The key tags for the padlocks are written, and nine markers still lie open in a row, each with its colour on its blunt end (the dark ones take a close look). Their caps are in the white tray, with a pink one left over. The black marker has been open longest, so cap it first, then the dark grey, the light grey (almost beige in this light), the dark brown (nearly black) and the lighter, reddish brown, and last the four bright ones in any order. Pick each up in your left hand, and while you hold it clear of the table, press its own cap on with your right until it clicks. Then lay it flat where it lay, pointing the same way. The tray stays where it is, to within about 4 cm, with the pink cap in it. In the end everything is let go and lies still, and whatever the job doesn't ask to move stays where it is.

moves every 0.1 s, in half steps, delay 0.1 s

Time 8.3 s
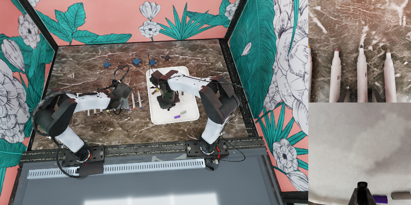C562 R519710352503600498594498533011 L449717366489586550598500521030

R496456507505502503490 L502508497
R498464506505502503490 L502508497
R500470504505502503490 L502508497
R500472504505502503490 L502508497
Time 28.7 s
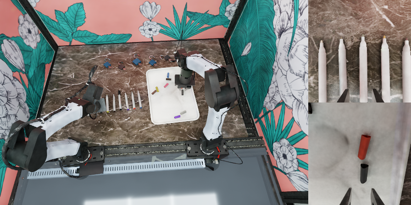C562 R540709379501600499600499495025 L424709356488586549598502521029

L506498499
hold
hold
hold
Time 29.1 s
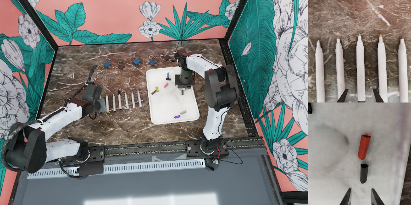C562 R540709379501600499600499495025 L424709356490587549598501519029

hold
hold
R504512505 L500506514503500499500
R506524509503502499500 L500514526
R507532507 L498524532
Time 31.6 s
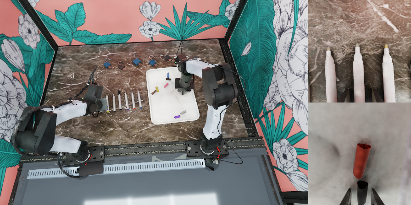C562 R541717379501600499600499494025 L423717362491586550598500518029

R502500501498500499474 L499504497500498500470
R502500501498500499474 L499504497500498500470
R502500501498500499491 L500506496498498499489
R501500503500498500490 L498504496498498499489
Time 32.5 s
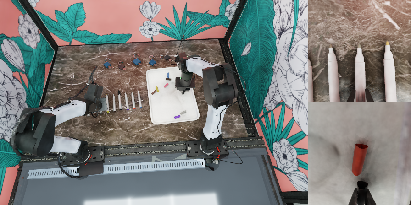C562 R541714380501600498600499494010 L423715361490587548598501518011

R498458496502406501491 L522434507491522480490
R498466496503368502490 L539446502486532474490
R496468500505348503490 L554452497484540470490
R495468504507338504490 L574458496485546469490
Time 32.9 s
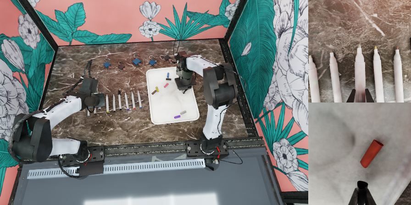C562 R542713380502600497591500542010 L426707362503590544599492510011

R494468506506334506490 L581462496484546466490
R494468506506332506490 L587466494484546466490
R492468505506330506490 L590464497485546464490
R493470503506330506490 L594462499488546464490
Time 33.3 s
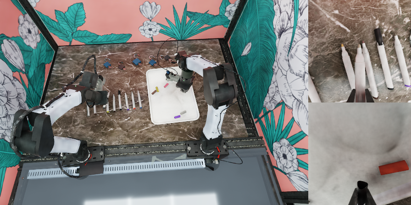C562 R542713382502600497535502594010 L437705362525591533597477492011

R493470503504330505490 L598462499490546460490
R471450508518368512490 L602462497493546460490
R452432512531406522490 L601460499494546458490
R425426516538440529490 L594460502496542459490
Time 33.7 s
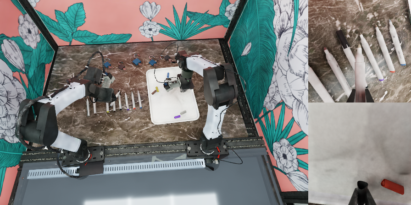C562 R540710383499600501470498595010 L450704363545587520588460476011

R404434512537456531491 L586460503497538460490
R402454508529466528490 L574462500498534466490
R400466507528474527490 L567462503501532465490
R402466508528478527490 L565462506501532465490
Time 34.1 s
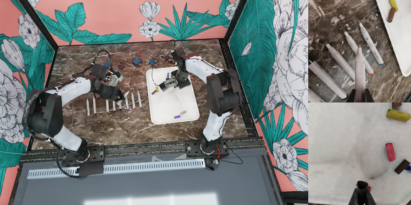C562 R528705385487598515454481587010 L459703363559580509577447466011

R395458511531480530490 L562462507501530465490
R389454514534482532490 L561462509502530463490
R389456514534484532490 L557460508503530462490
R389458514534484532490 L553460510503532462490
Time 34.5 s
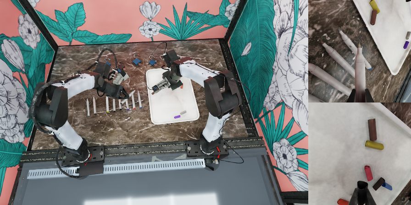C562 R514703386477594525447466578010 L466702365569572500566437459011

R390458512537484531490 L541462507503524469490
R398458510537486531490 L529462502504518476490
R408458510535488530490 L518464495504512483490
R423452512532492528490 L514466497501508487490
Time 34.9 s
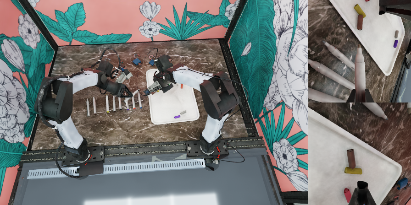C562 R502704385467589532444454569010 L469702366575566496557432454011

R434450514531494525490 L513468499500506488490
R444452509530496524490 L513470499502506489490
R452456505526496522490 L512474500501504491490
R457454503525496521490 L507484497502504494490
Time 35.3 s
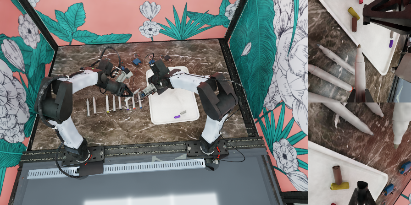C562 R495705385460583539445444562010 L470699366577563494554430452011

R458448506525496521490 L504490498
R458448506525496521490 L501494498
R459450504525496521490 L502496501
R460450503522496521490
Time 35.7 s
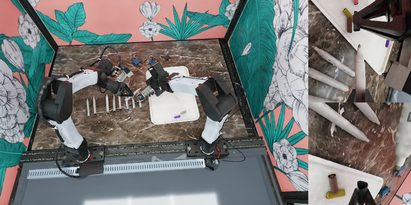C562 R491705384457579543445439557010 L471698366578562493552429452011

R466448504520496520490
R471446508517498518490
R476446508515498517490
R477448506514498516490
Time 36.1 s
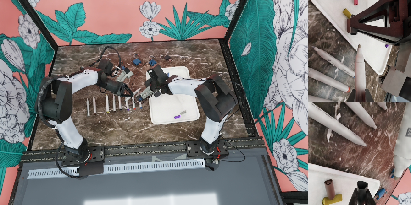C562 R490705384455577545446437555010 L471698366578562493552429452011

R478450505512498515490
R479450503512498515490
R482458502511498512490
R487474501506500509490
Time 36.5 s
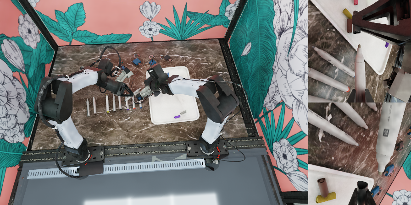C562 R488699385451573548449431551010 L471698366578562493552429452011

R493492500
hold
R501504498
R500504500
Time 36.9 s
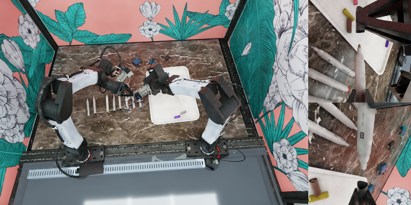C562 R487698385450571549450430551010 L471698366578562493552429452011

R500504500
hold
hold
hold
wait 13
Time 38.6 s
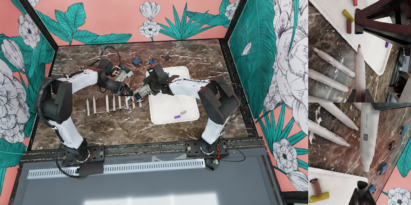C562 R487698385450572549450430551010 L471698366578562494552430451011

hold
R494498498
R491494496
R489494498
R493492500
R498494503
R500496504
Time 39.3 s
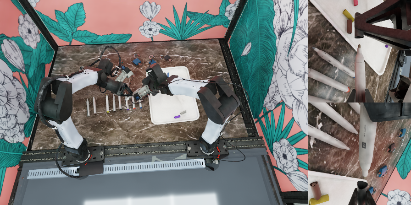C562 R486698384450572548449430551010 L471698366578562494552430451011

R500496504
R500496504
R500496504
R501496503
hold
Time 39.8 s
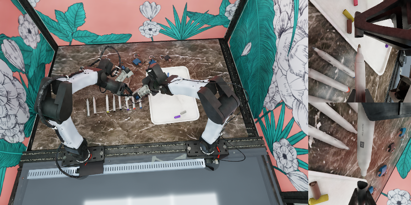C562 R486698385450572549450430551010 L471698366578562494552430451011

hold
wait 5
R491500492
R481500481
R480500480
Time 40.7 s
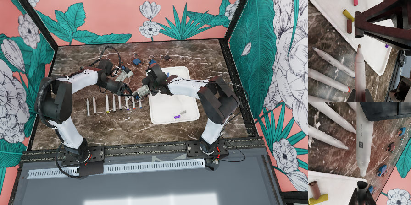C562 R485698383450572549450430551010 L471698366578562494552430451011

R482500484
R488500490
R489500491
R484500485499500502490 L501496503501500498490
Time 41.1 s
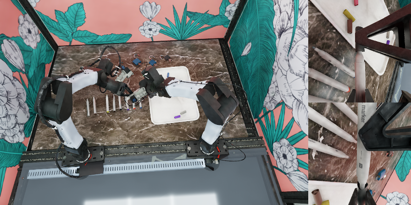C562 R482698380450572548449430551010 L471698366578562494552430451011

R480500480498498503490 L503494507504500498490
R474500474497494505490 L506490513508500495490
R469500468496490507490 L507488519512500493490
R462498463493486507490 L511484524514500493490
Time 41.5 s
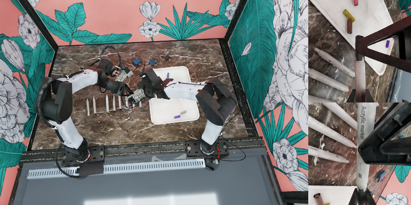C562 R480698379450572549449430551010 L471698366578562494552430451011

R458498458492484509490 L513480528517500492490
R460498459492484509490 L513480528517500492490
R460498459492484509490 L513480528515500491490
R460500459491482511490 L513480528515500491490
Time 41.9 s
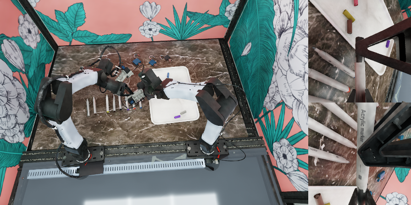C562 R480697378451572549449430551010 L471698366578562494552430451011

R460498459491482511490 L513480528515500491490
R469500468493486507490 L509484523512500493490
R473500475496488507490 L508488517509500494490
R478500479496490507490 L506490513506500494490
R482500484497492505490 L505492510505498496490
R484500487498494503490 L503494507502498497490
R489500491498496503490 L502496504501498498490
R493500496499498502490 L500498500498498499490
R497502501 L498500499
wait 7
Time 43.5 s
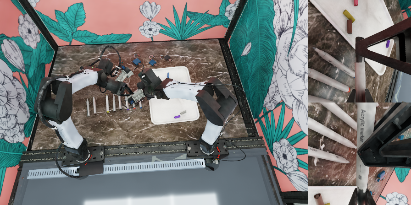C562 R480698378451572549449430551010 L471698366578563494552430451011

hold
hold
hold
hold
